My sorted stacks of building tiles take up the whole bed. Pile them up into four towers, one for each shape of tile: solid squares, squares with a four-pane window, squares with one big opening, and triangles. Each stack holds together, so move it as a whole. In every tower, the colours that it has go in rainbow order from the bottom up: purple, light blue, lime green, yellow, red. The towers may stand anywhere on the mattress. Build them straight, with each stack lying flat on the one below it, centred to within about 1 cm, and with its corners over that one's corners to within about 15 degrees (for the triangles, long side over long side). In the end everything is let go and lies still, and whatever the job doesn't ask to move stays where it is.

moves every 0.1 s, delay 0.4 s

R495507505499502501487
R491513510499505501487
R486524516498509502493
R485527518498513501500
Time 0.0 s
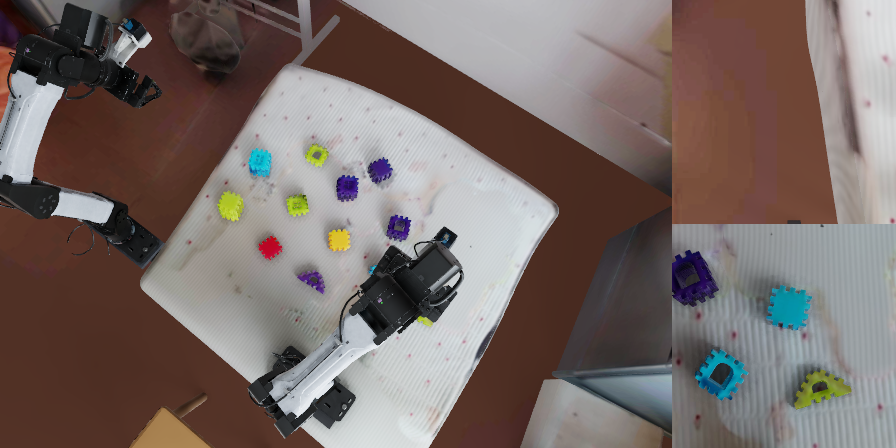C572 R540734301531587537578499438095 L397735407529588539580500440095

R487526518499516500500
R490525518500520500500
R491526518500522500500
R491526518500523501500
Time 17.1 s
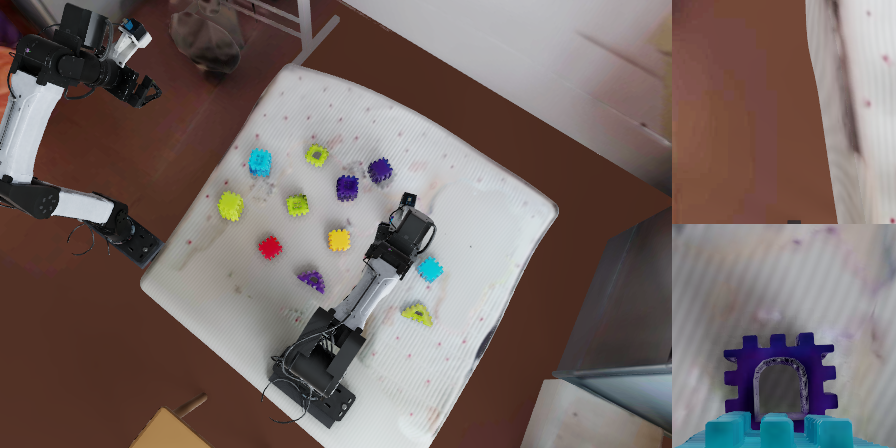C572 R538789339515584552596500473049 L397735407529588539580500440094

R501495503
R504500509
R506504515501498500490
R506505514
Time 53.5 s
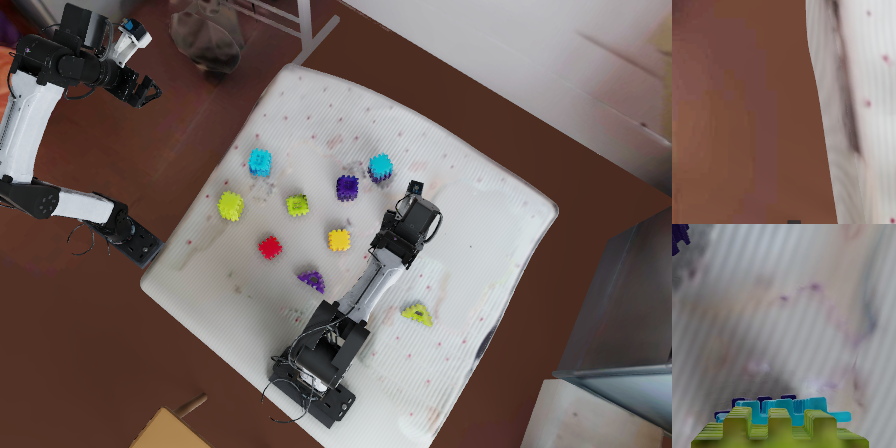C572 R542785345516582555596500472050 L397735407529588539580500440094

R500504501
R500504501
R500504501
R500504501
R500503500
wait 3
R500499500500500500533
R500499500500500500533
R500500500500500500523
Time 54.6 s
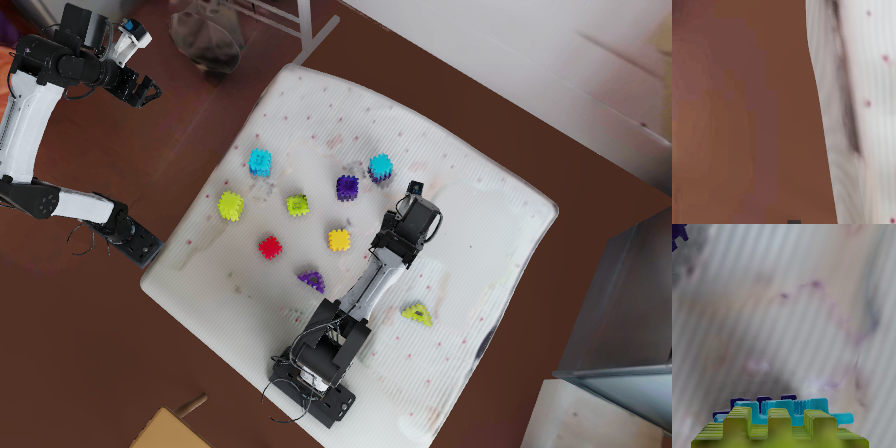C572 R542786345516582554596500472050 L397735407529588539580500440094

hold
hold
hold
R500491500
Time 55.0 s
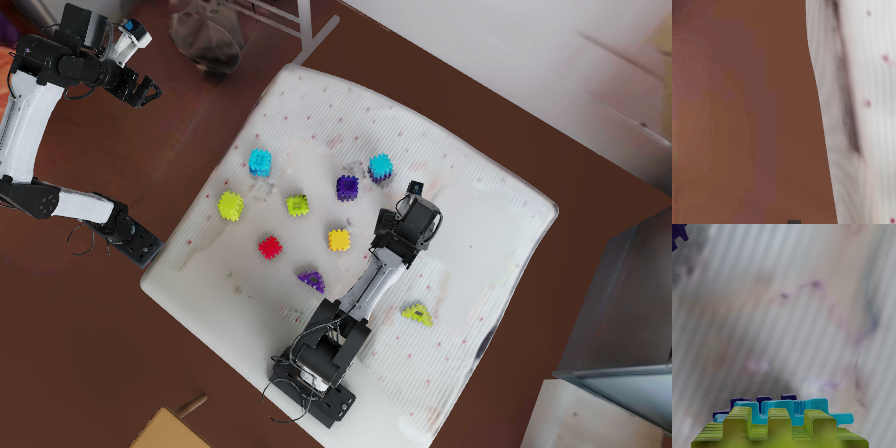C572 R542786345516582554596500472081 L397735407529588539580500440094

R500483500
R500465500
R500449500
R487448499
R473455496
R458471492499501501500
R451481493
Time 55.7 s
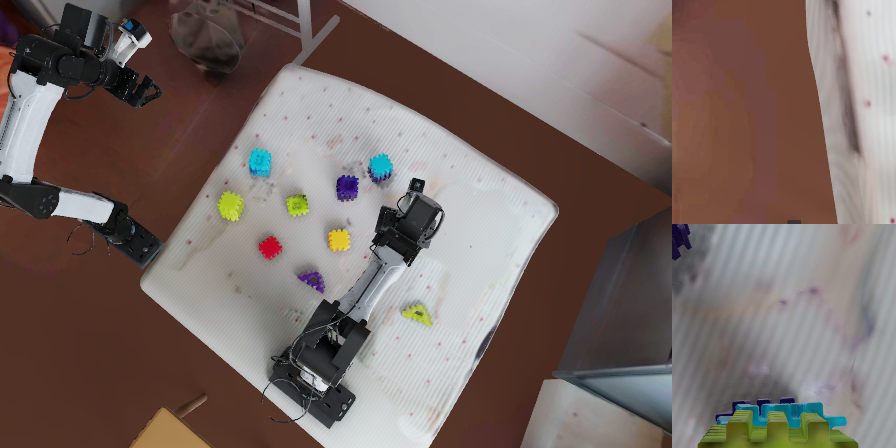C572 R543780346516582555596500472081 L397735407529588539580500440094

R452488493499504501500
R454496491498505501500
R456500491498506500500
R458500492499507500500
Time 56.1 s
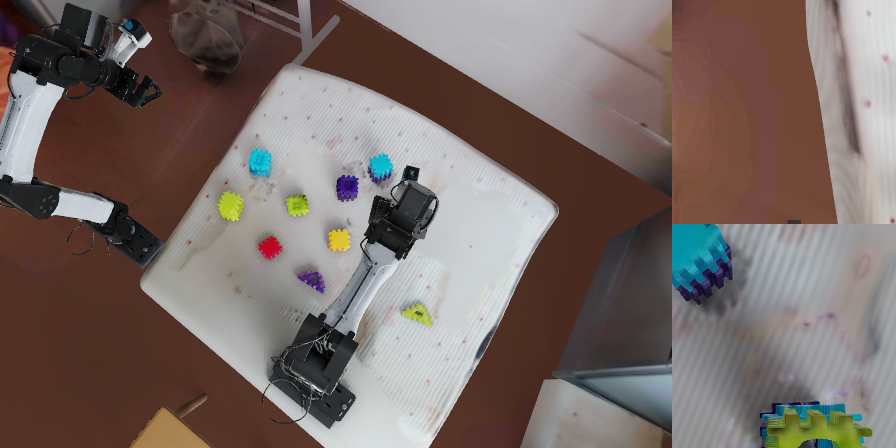C572 R533768348515581557597500475081 L397735407529588539580500440094

R473498492500507499500
R475497493501507499500
R472497494501507498500
R464498495502507498500
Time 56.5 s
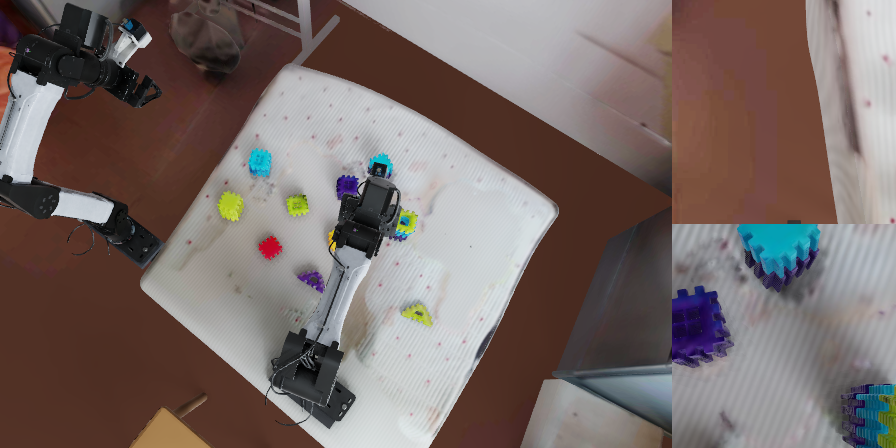C572 R516769348513582556597501476081 L397735407529588539580500440094

R472496497502505498500
R476495497503507498500
R475495497504508498500
R466496497504507498500
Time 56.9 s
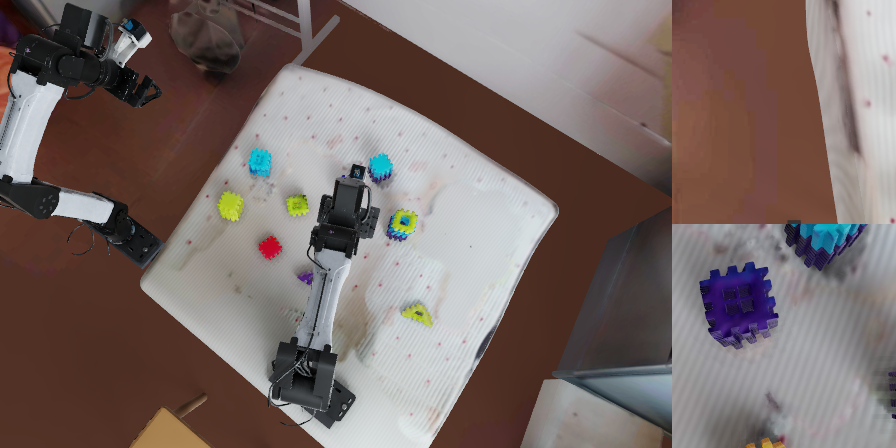C572 R505770347514583555597501474081 L397735407529588539580500440094

R474495497503506498500
R477494498504507498500
R476495498504508498500
R468497498503508497500
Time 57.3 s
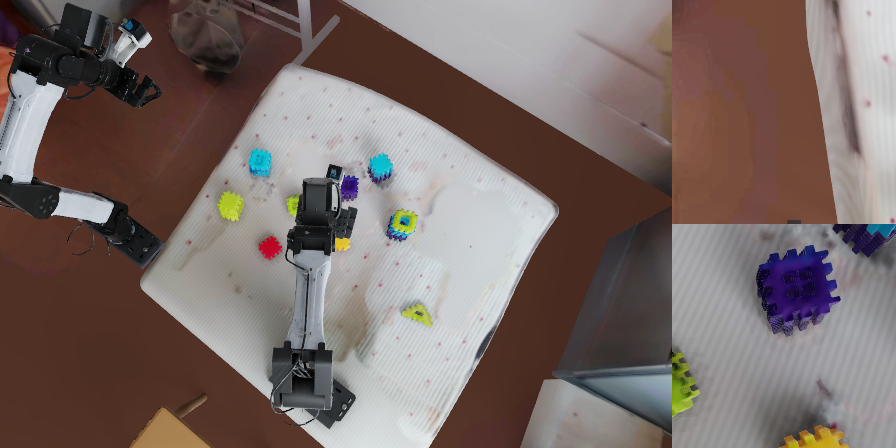C572 R493771348515582555596501474081 L397735407529588539580500440094

R476498499502506498500
R478499500502507498500
R477497501502508497500
R467495502503507497500
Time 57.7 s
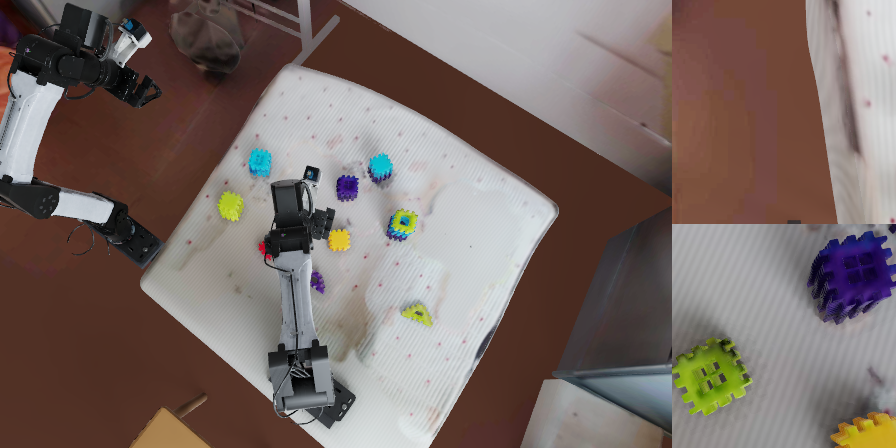C572 R481771347515581557596501473081 L397735407529588539580500440094

R474494501503506497500
R478495500503507497500
R477496500503508497500
R469496502503508497500
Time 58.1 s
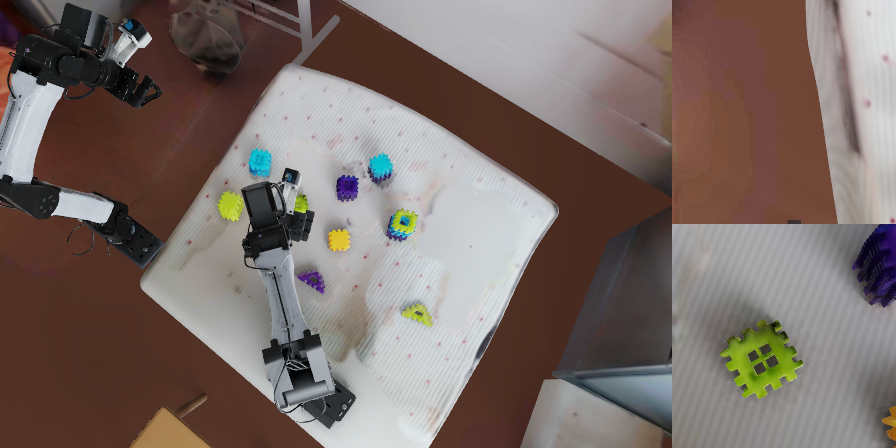C572 R470773348516581557596501472081 L397735407529588539580500440094

R476496500502506497500
R478497500502507497500
R477497500502507496500
R470497502503507496500
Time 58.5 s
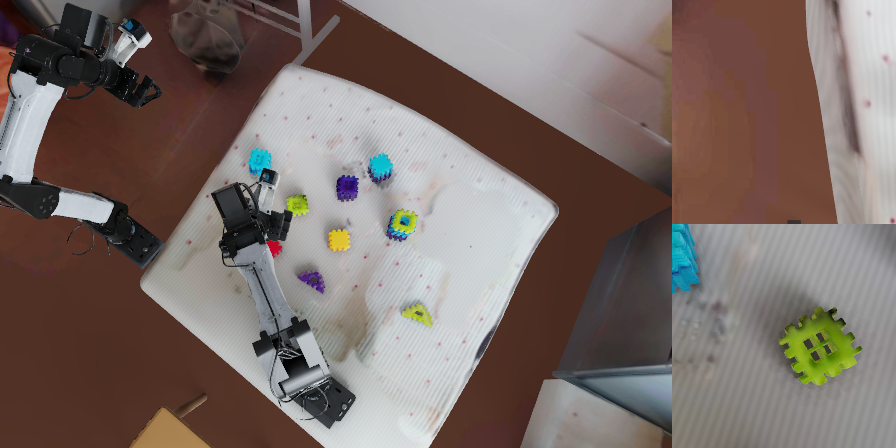C572 R459774348517580558595502470081 L397735407529588539580500440094

R477498500502505496500
R479501500502506496500
R480503503502506495500
R475504505503506495500
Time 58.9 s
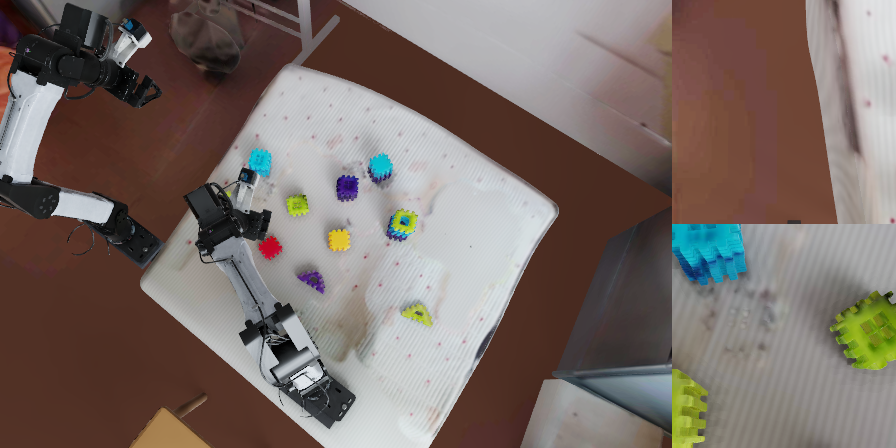C572 R447775349518580558595502468081 L397735407529588539580500440094

R479504502502504495500
R487505503502504495500
R495504505503505496500
R497505507503505496500
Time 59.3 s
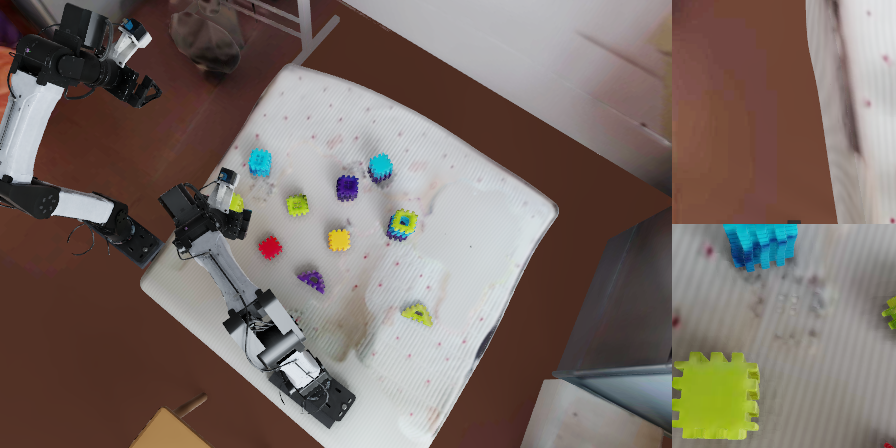C572 R437778351519580558594502467081 L397735407529588539580500440094

R498505506503504495500
R496503506503503496500
R496500506504502496500
R498496505504502497500
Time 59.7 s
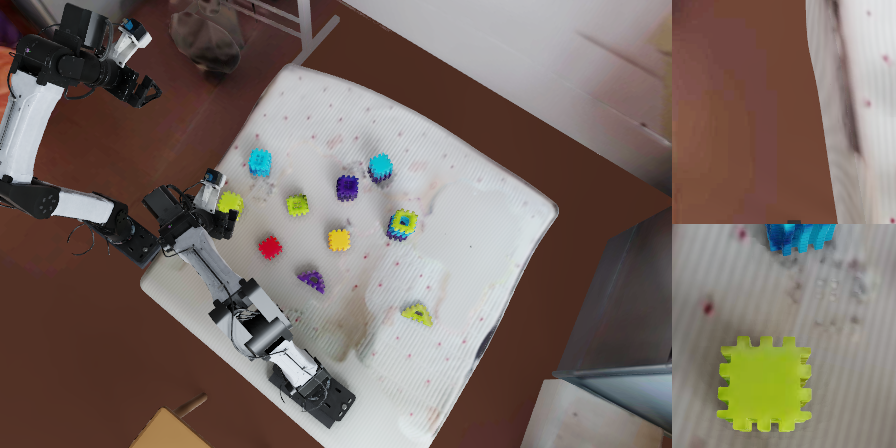C572 R432782351520580557594501465081 L397735407529588539580500440094

R500497505504502497500
R502498506504502497500
R502501507504502497500
R503502506503502496500
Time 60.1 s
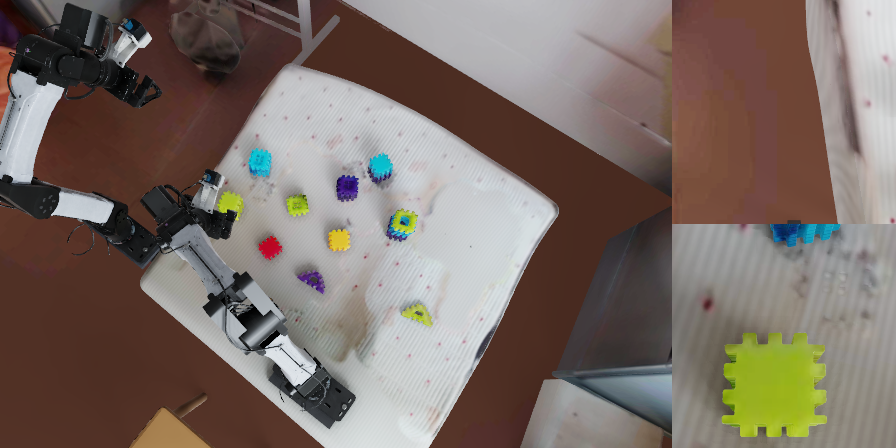C572 R430785352521580556594500465081 L397735407529588539580500440094

R504501504503502496500
R505499503502502495500
R506497502502502495500
R506497502502502495500
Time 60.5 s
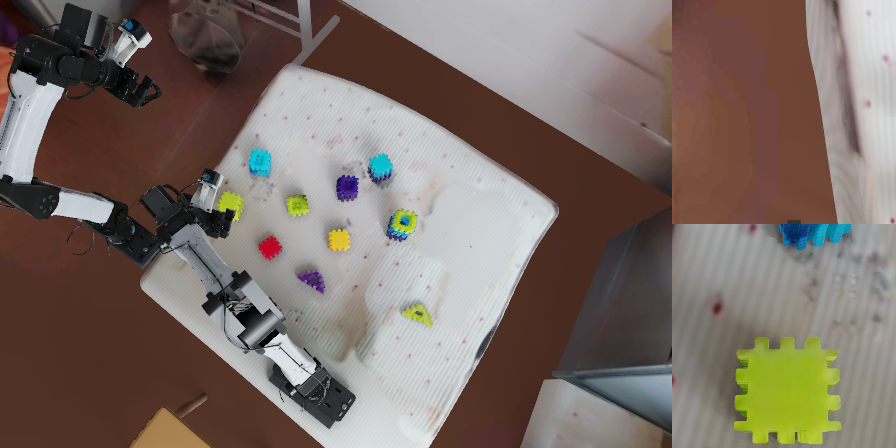C572 R429785354520579557594502465081 L397735407529588539580500440094

R506497502502502495500
R506496502502502495500
R506496502502503496500
R506496502503502496500
R506496502502502495500
R506496502502502495500
R507496501502502495500
R507496502502502495500
R507496502502502495500
R506496501502502495500
R506496501502502495500
R506496501502502495500
R507496502502503495500
R507496502502502495500
R506496501502502496500
R505496500502502496500
R505497500501502497500
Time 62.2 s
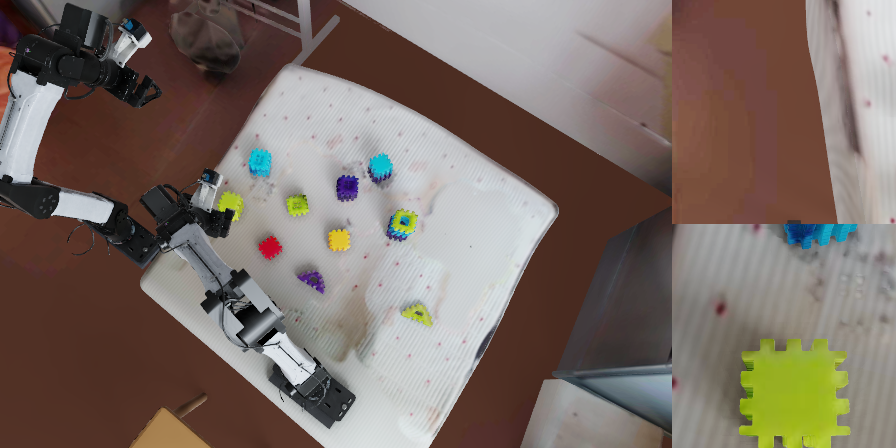C572 R429786354521579558593501464081 L397735407529588539580500440094

R505497500501502497500
R504497500501501497500
R504497500501501497500
R505497500501501497500
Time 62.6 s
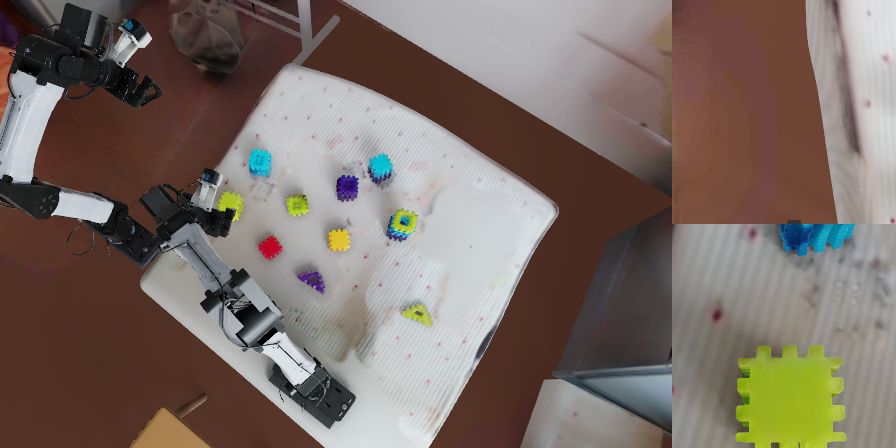C572 R429786354522578558593501464081 L397735407529588539580500440094

R506502506501502497500
R507506513501502497500
R508515520501502497500
R509521526502502497500
R508526521502501497500
R504529515
R501527508
R503528503
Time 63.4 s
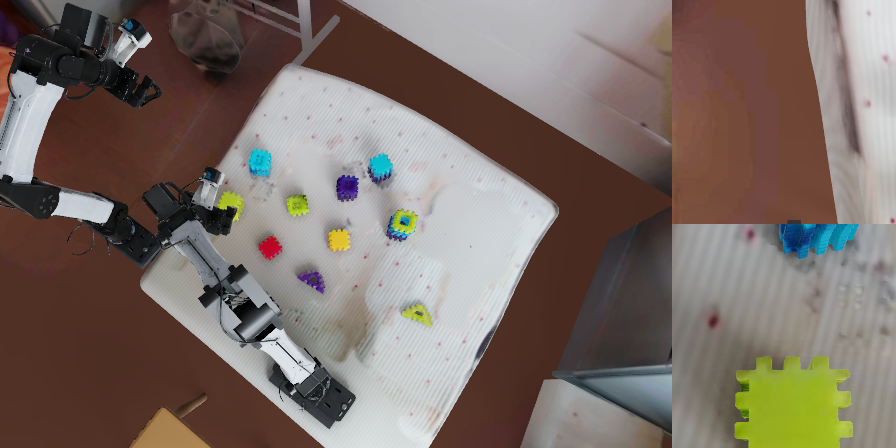C572 R431791358524579557593499463081 L397735407529588539580500440094

R504524501
R504519501
R504511501501501498460
R505507500500501498460
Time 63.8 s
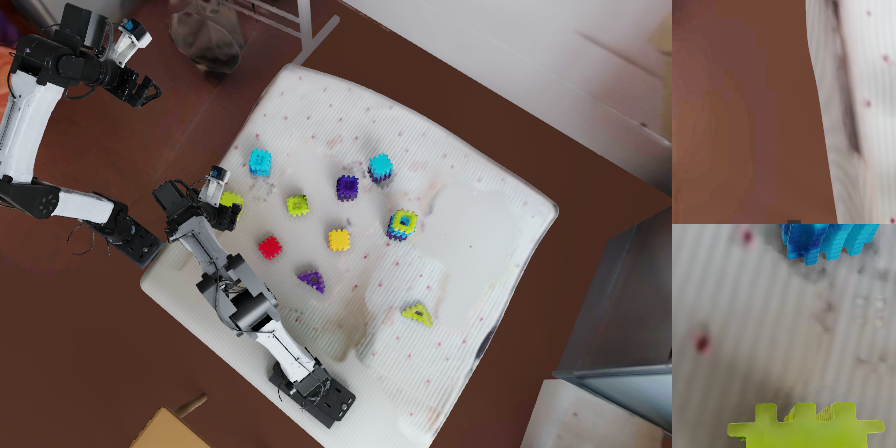C572 R431799361523578558593500463081 L397735407529588539580500440094

R505505499500501498470
R506505498500501497483
R506505498500501497483
R506505498499501497483
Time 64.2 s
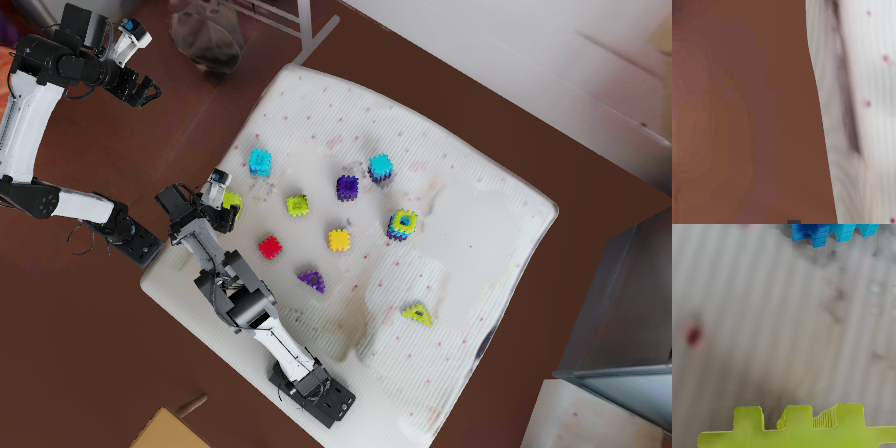C572 R430803362523577559593501463050 L397735407529588539580500440094

R506496498
R506487498
R507468498499499497490
R507449499500498498490
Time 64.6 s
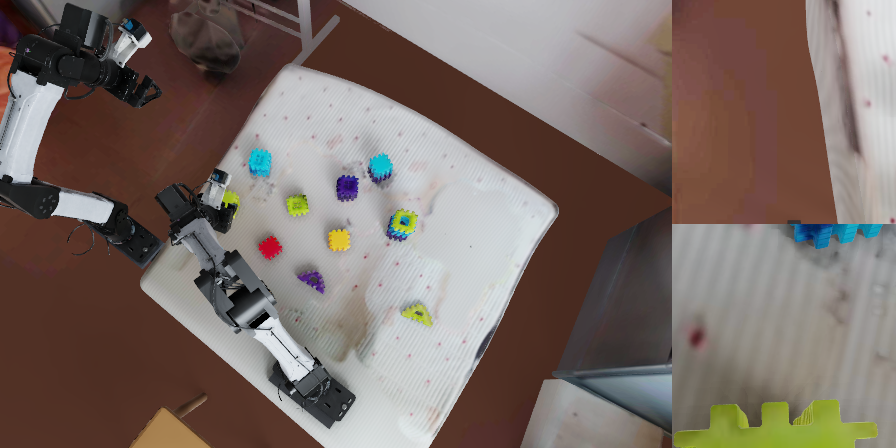C572 R430803362523577559593501463049 L397735407529588539580500440094

R520439502501495499490
R534434504502492500490
R546442505503491500490
R550459503501490499490
R545475501500488498490
